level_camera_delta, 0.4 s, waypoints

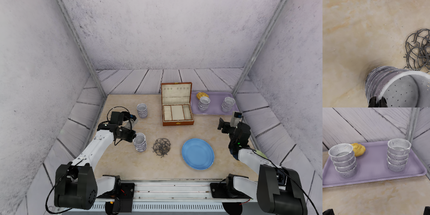R 411 685 474, 15 28 95, 99 0 -16, 92. L -172 724 393, 38 86 35, 87 -21 -44, 5. Camera 851, -1 76 65, 100 1 0

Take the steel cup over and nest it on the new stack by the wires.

R500498500500499500501 L498503500499499500495
